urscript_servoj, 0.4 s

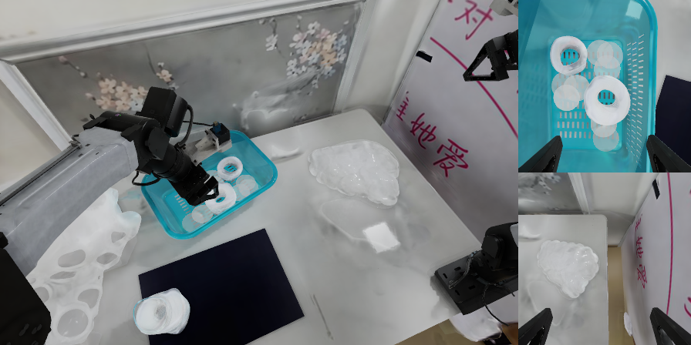R joints -13 75 98 -83 -7 -10, 274 -448 329, 52 0 -86, -1 -100 -1, 95. L joints -35 114 97 -52 14 34, 356 105 131, 14 -39 -91, -95 -31 -1, 79. Camera -12 114 655, 54 -20 -82, -35 -94 0
servoj([-0.2331, 1.3127, 1.7177, -1.4472, -0.1194, -0.1819]) # right
rq_move(0) # right
servoj([-0.6140, 1.9933, 1.6857, -0.9063, 0.2378, 0.5916]) # left
rq_move(43) # left

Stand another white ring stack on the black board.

servoj([-0.6120, 2.0281, 1.6791, -0.8940, 0.2458, 0.5914]) # left
